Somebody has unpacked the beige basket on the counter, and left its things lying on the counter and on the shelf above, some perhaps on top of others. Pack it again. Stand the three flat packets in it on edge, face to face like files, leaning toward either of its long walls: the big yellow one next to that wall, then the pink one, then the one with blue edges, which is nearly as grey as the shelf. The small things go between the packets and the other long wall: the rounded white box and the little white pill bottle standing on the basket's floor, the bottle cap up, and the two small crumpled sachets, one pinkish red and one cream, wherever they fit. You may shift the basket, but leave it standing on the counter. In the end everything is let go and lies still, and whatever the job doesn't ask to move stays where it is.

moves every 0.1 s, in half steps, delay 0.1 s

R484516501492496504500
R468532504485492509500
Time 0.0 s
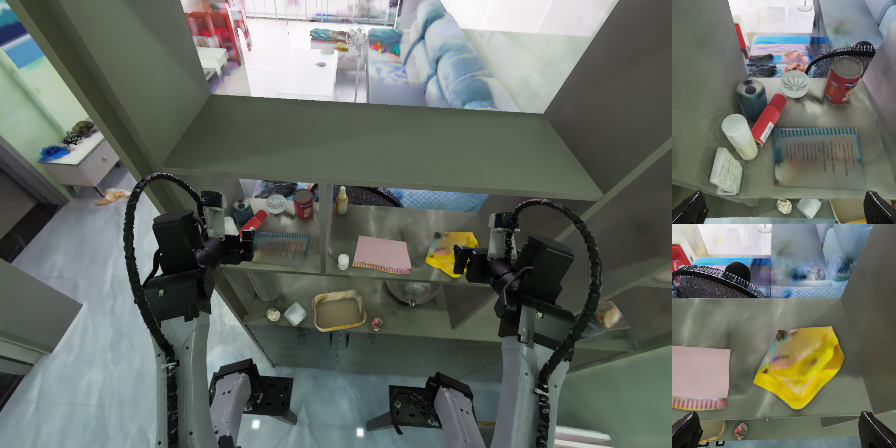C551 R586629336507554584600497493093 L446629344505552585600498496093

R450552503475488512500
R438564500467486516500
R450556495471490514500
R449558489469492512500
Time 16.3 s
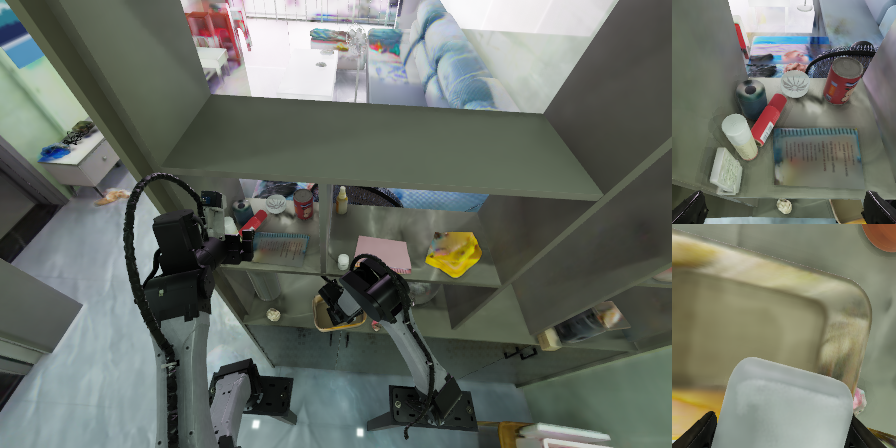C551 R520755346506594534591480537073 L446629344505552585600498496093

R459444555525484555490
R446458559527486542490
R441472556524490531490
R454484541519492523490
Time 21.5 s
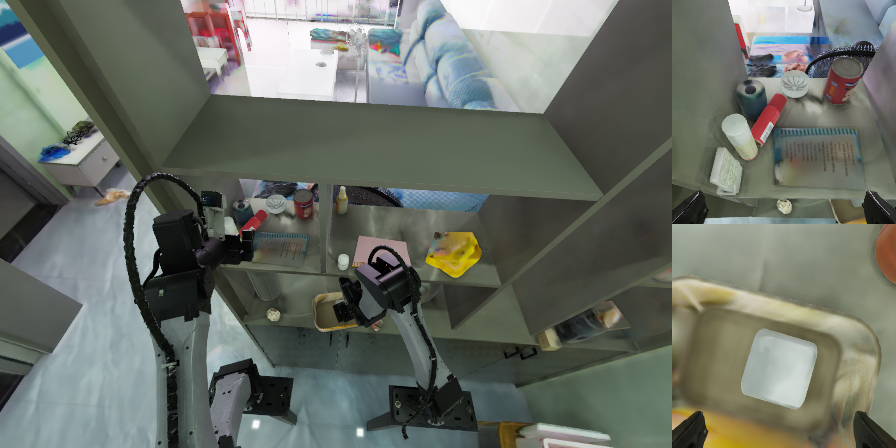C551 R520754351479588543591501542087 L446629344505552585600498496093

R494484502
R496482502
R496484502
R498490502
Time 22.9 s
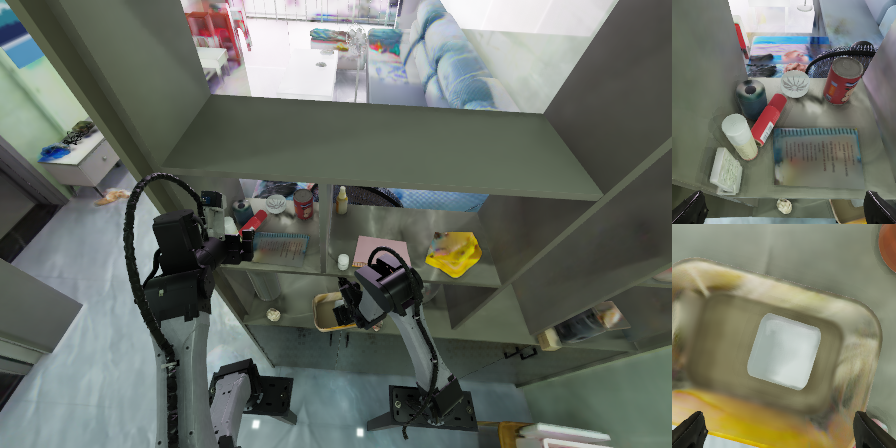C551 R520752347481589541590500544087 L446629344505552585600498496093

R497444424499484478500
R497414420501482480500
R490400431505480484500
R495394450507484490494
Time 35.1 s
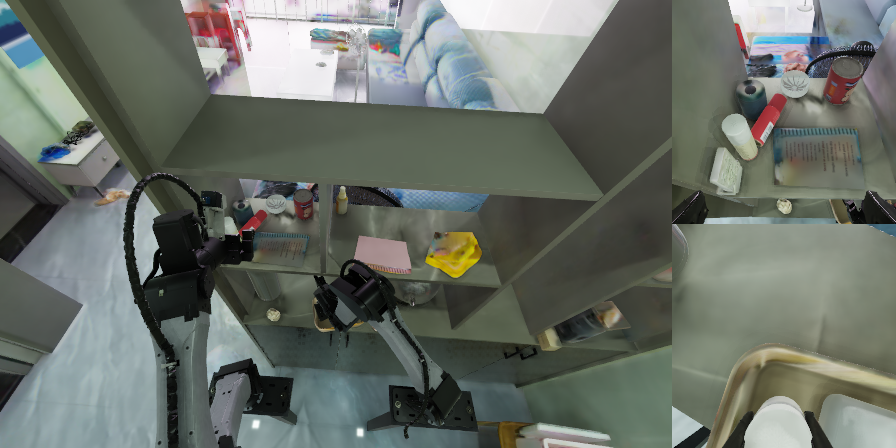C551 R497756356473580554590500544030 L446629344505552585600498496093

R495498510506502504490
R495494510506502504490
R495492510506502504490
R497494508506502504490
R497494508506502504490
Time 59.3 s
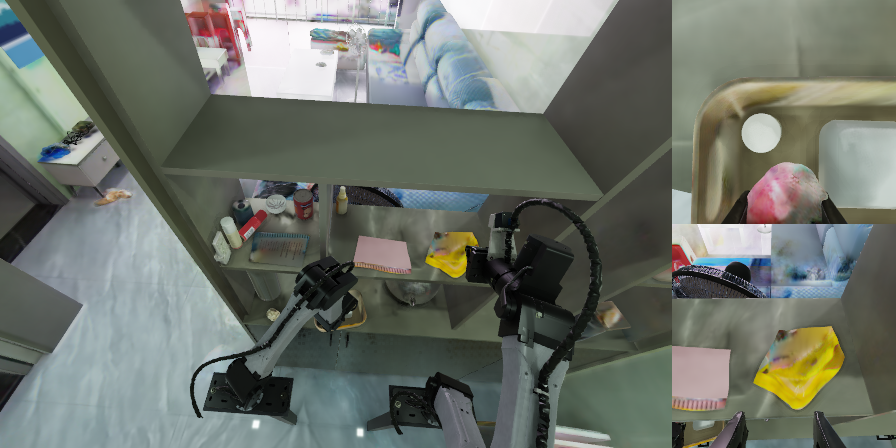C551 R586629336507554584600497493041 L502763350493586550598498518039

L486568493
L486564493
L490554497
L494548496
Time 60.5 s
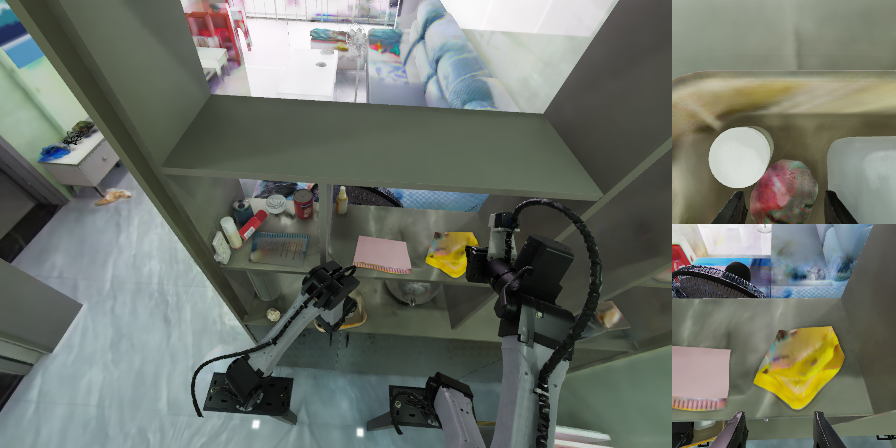C551 R586629336507554584600497493041 L503774351492586551598498519048

L491514491
L506476502500500498500
L517444511504500496500
L514428503
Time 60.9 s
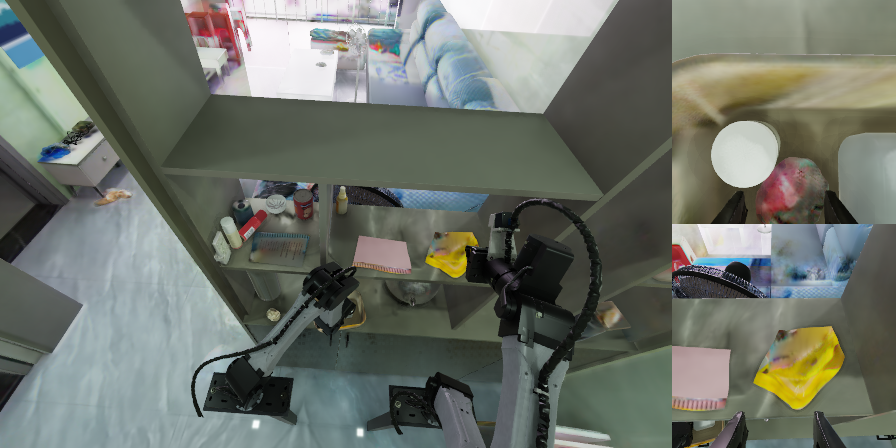C551 R586629336507554584600497493041 L501775350492586550598499519048

L518418501502500496500
L515430491
L509446477498500500500
L504464472
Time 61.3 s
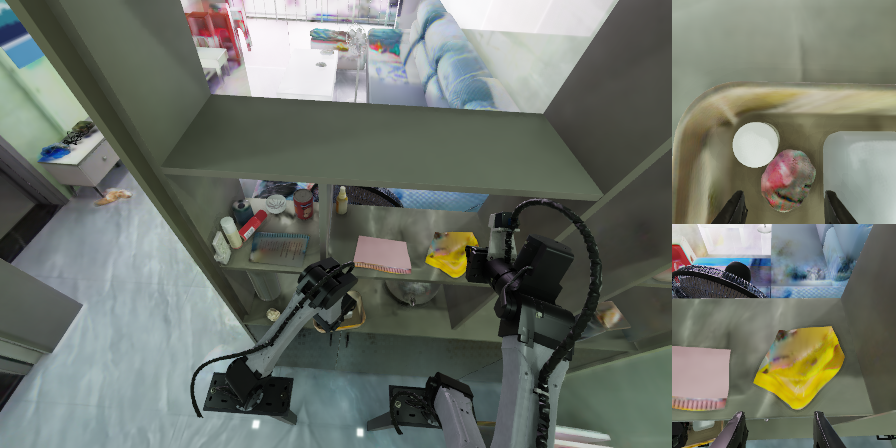C551 R586629336507554584600497493041 L501766350492586551598498519048

L504470476
L507474490
L510474499
L514476505
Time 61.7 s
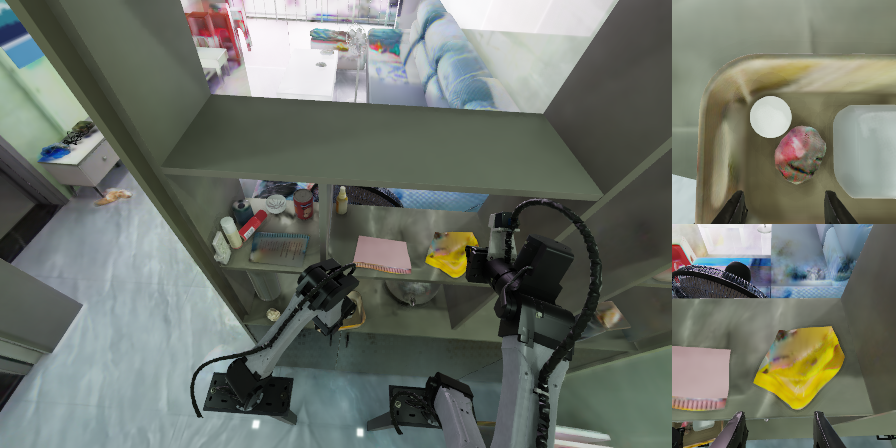C551 R586629336507554584600497493041 L500765345491587548598500518048

L514476507
L514476507
L514476507
L512478507
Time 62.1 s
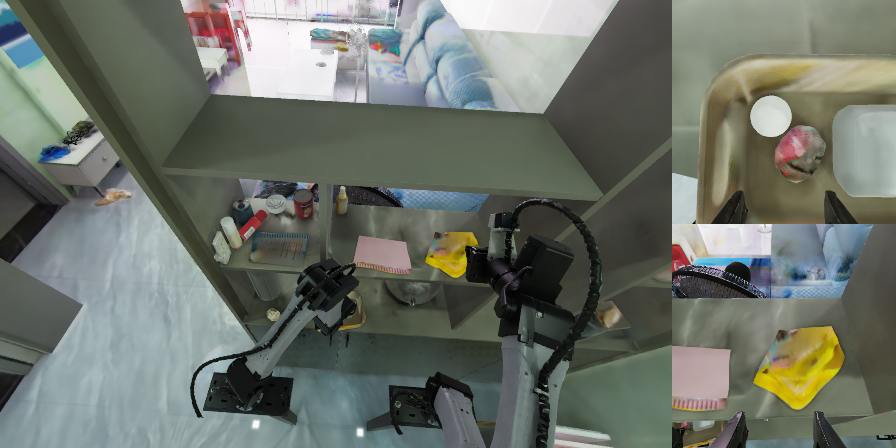C551 R586629336507554584600497493041 L500764345491587548598500519048

L506488504
hold
L496502496
L498502496
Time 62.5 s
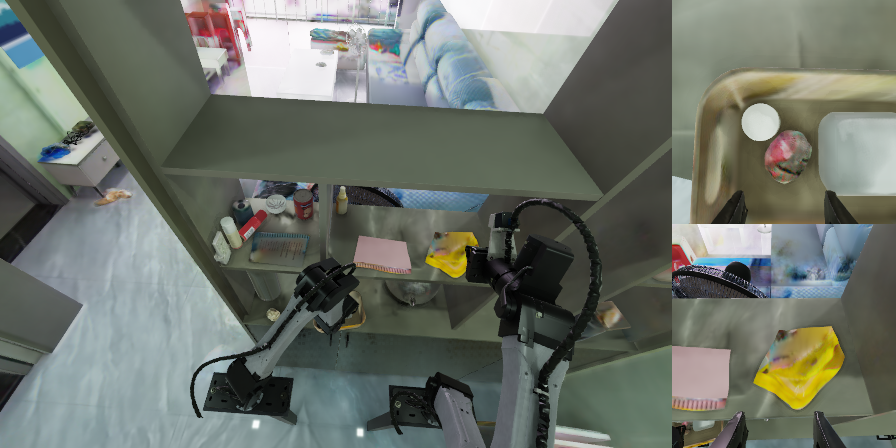C551 R586629336507554584600497493041 L502761346492586550598498519048

hold
hold
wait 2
L493482488494508506500
L489466477491516511500
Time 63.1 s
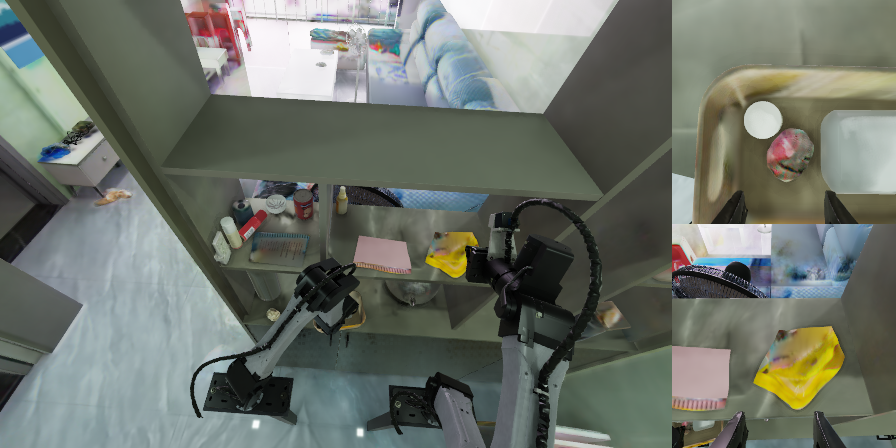C551 R586629336507554584600497493041 L502762346492586550598499519048

L484442463485526515500
L485432457483534517500
L487444459483532515500
L485448451479536515500
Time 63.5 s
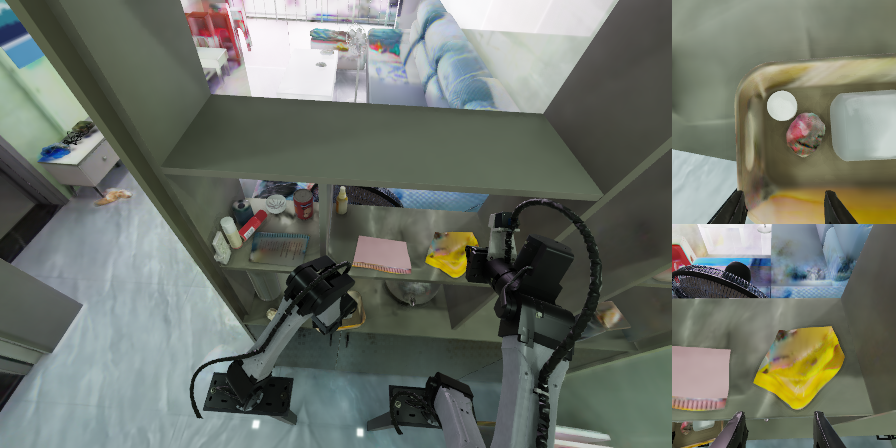C551 R586629336507554584600497493041 L498752342490588547599506510048

L479450445477538515500
L479452445477538513500
R486514503496494500500 L479446445477540511500
R472528508492488502500 L479446445477542511500
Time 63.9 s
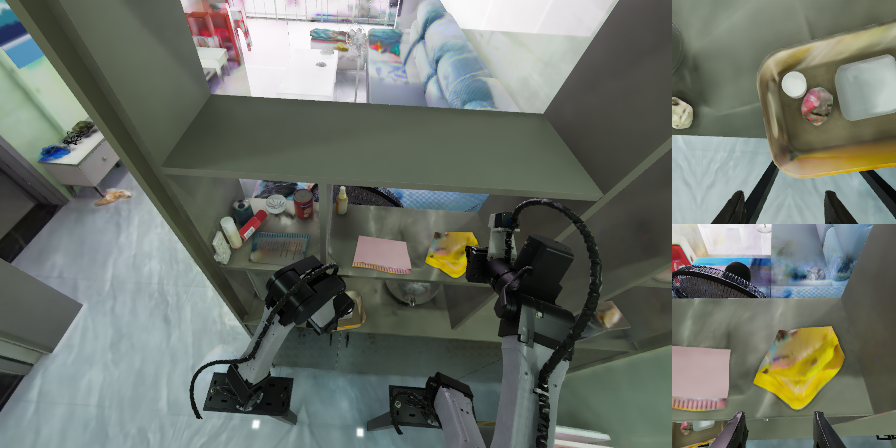C551 R586629336507554584600497493041 L495741336491590543599513495048

R468534508490486503500 L481452449479538509500
R454544509486480503500 L479454451480536507500
R447554511482476501500 L477458449480536507500
R442558510482474501500 L477460451480534505500
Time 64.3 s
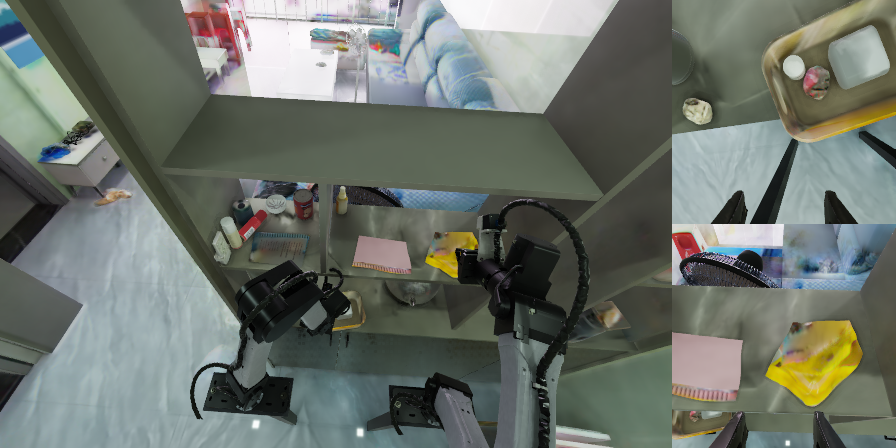C551 R580634337500558581600499501041 L492731330494592539596515478048

R440562506480474499500 L479458455482534503500
R440562504482474499500 L477460459484532503500
R440558502482474497500 L475462459486532503500
R440560500484474497500 L476462463486530501500
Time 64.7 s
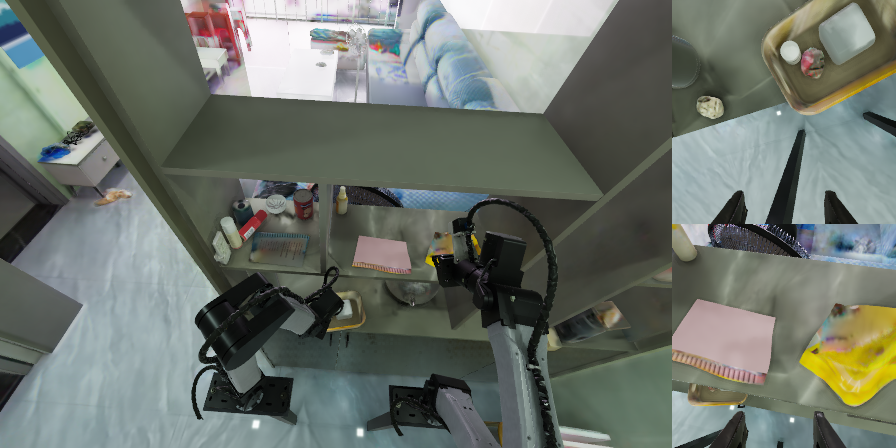C551 R570645339487567573599502516041 L489723325498593536592516464048

R440560500484472495500 L476462465488530499500
R442558498484474495500 L478464467488528499500
R442554498486472493500 L478462471492524497500
R440554496488472493500 L479458477494522494500
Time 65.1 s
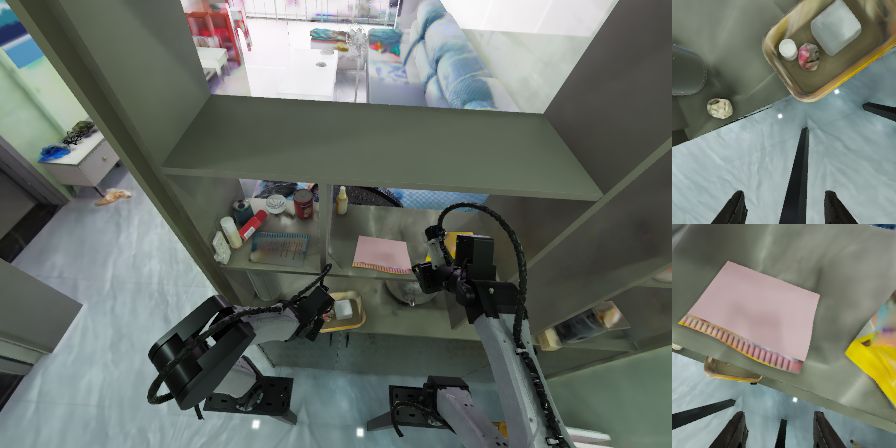C551 R561654338478574563596504529041 L485715323503593536588515455048

R444554495488472493500 L477460481494518494500
R446552495490472493500 L478450493497510490500
R446550495489472491500 L474444504499504488500
R443550492491472491500 L475434514503500486500
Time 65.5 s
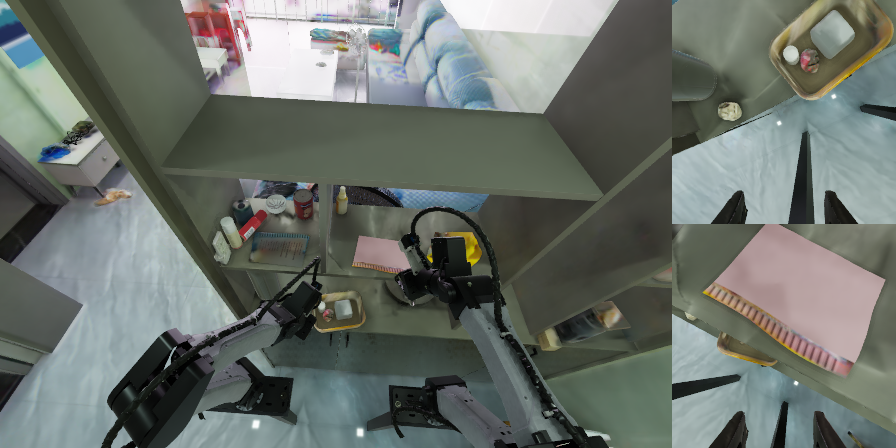C551 R551664336471581552590505543041 L481707322508592538586513451048

R443550490491472491500 L482424525507496484500
R447550489493472490500 L486420533509494481500
R449550489493472490500 L486418537509492481500
R464536494498478492500 L494438528507496484500
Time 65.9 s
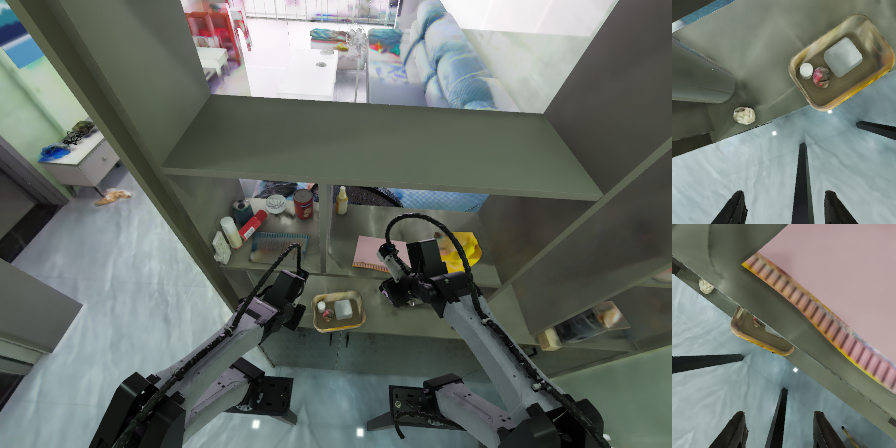C551 R540673333467586539582505557041 L474695327510589545591510460048

R461536492498478492500 L496436528509496483500
R457540491498476492500 L492432531511496483500
R449550485495472490500 L486414539515492481500
R461542488496478492500 L494426536515496483500
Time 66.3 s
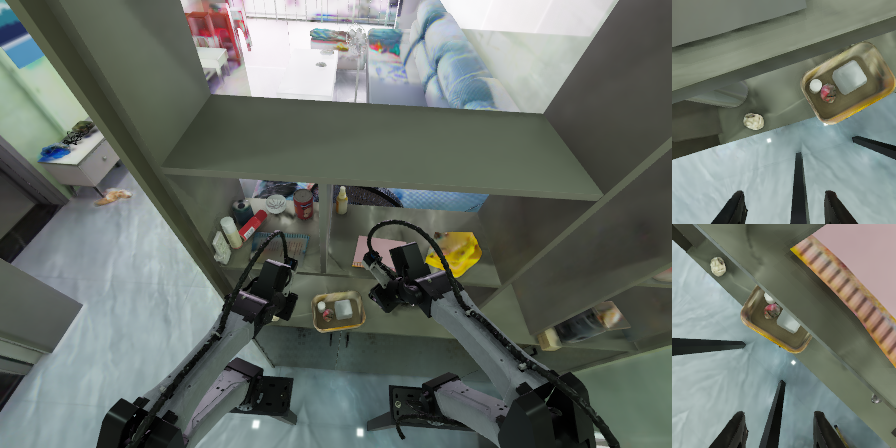C551 R533680330466588532574505567041 L470686331511586550595507468048

R461540490498478492505 L494424532515498483500
R457540491500476492505 L490424531515498485500
R447552485497472490500 L482410535519494483500
R461544486498478492500 L492420533519498485500
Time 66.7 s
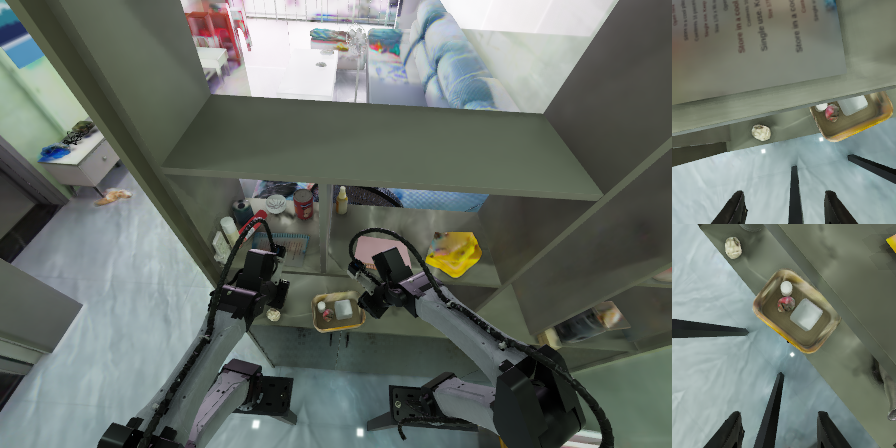C551 R526687328466591524565505576045 L465677335511582556597503476048

R459544489500478492505 L492420529519500487500
R453546491501476492505 L490420527519500487500
R441558488500472492500 L480404531523498487500
R455548491500478492500 L488416527521500489500
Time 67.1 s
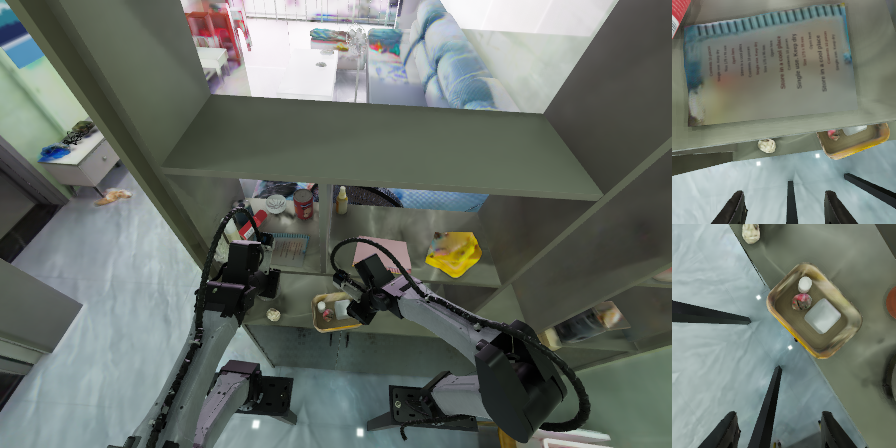C551 R519695325467593517555504583050 L461667338510577563599501483048

R454544499502484496500 L490416525521502491500
R448544505506486498500 L487414521521502491500
R436554506504484496500 L477402523525498490500
R448542507504488498500 L485414523524502493500
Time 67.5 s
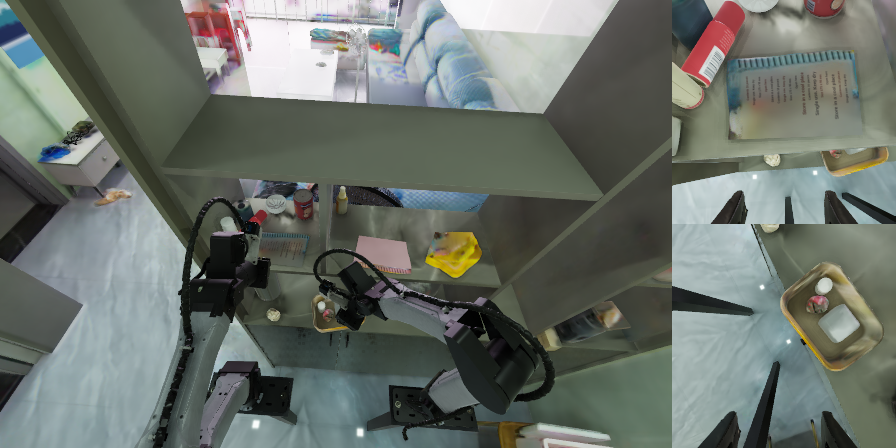C551 R513702323469594513548504588050 L457658340509572568599499488048

R443536516506494500509 L487416519524504495500
R433534526510496503509 L487416517524504495500
R420544529510496505500 L479402517526502496500
R439534522508498503500 L489416517524504497500
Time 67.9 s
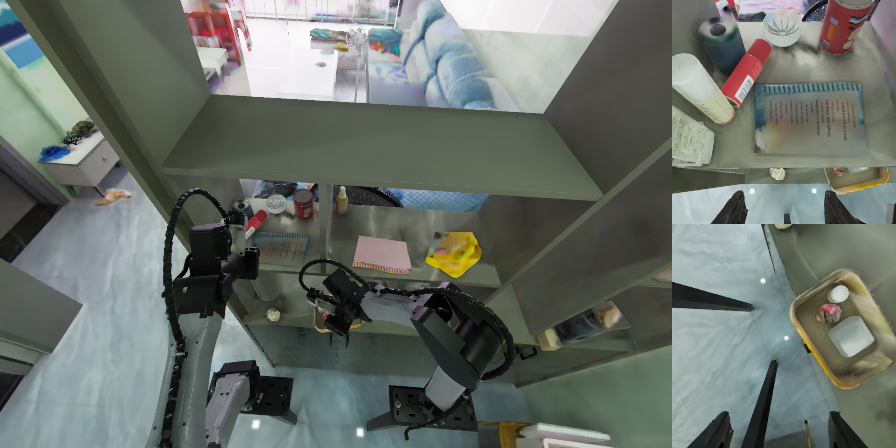C551 R506711322471595511542503591058 L452648342506566575600498494048

R441534524508500505500 L493426514522506497500
R434534528510502507500 L495440512518506497500
R422548531510502507500 L491432513520506499500
R439538522508502505500 L497438514518508501500
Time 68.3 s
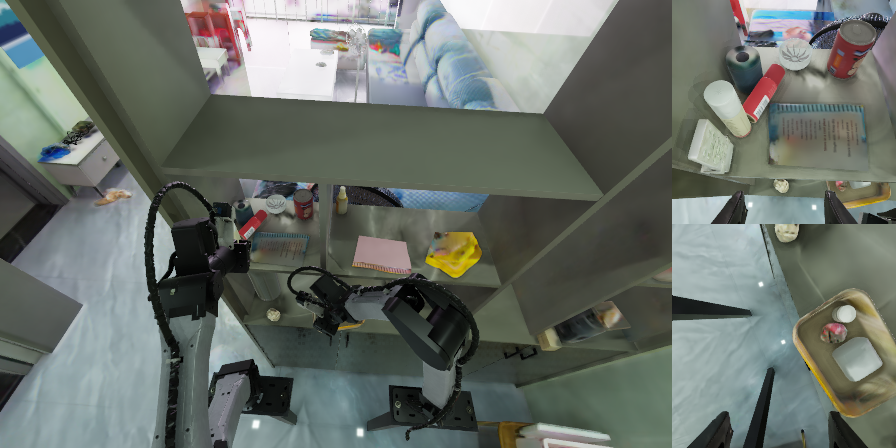C551 R496720324470595512540501592058 L447638343503560580600497499048

R441538524508504507508 L501446514516508501500
R438538528511506509508 L503456514514508499500
R424550533511506511505 L501456512514508499500
R441540524508504507500 L503460512514508501500
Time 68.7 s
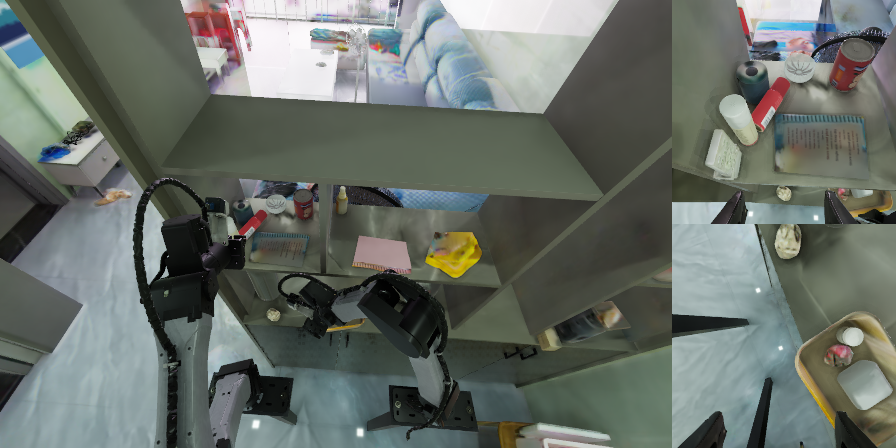C551 R488727327468593515540499592066 L445634343502557582600497500048

R441538526509504509505 L507464512512510501500
R438540530509506513505 L509468513510510501500
R426552535511506515500 L509470513510510499500
R443542524509506511500 L509468513512510501500
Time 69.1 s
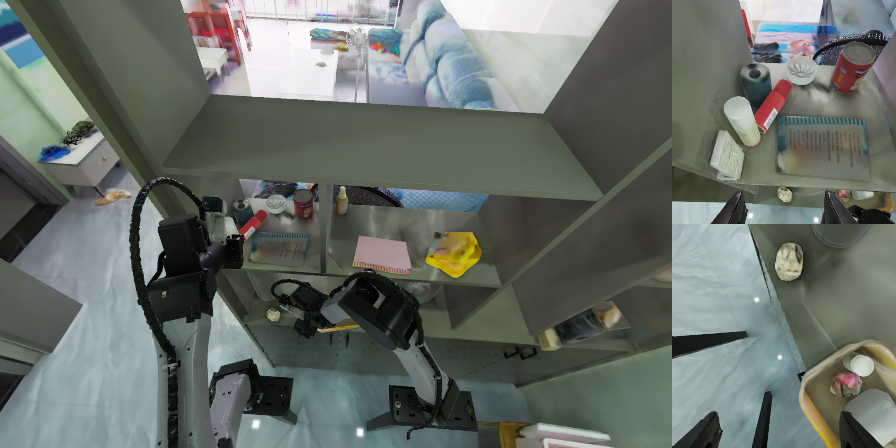C551 R481734329465592518541498591071 L445633343501556583600497500048

R445542525509506513500 L509468513512510501500
R440542532509508515500 L507472512510508501500
R427552543511508519500 L503476512508506501500
R446544529507506516500 L500486508506502500500
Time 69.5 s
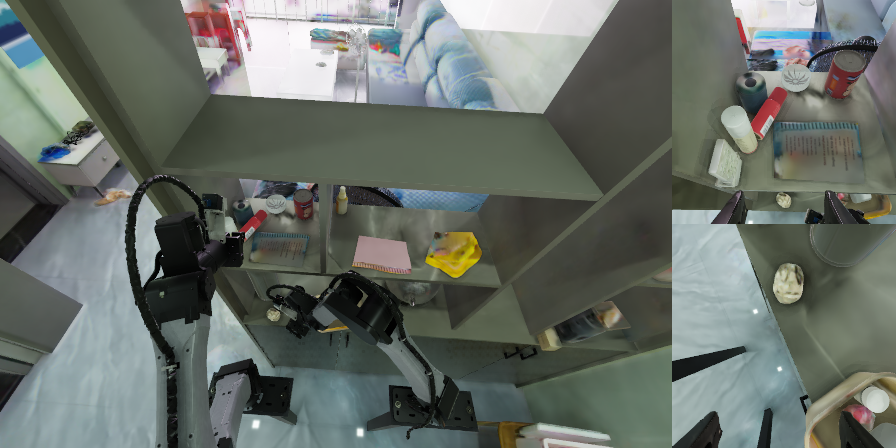C551 R472743333460589522543498590071 L446630343504553585600497497048

R448544527507506516500 L498496506
R444544532509508519500
R430554540511508523500
R448544527507506518500 L498504500
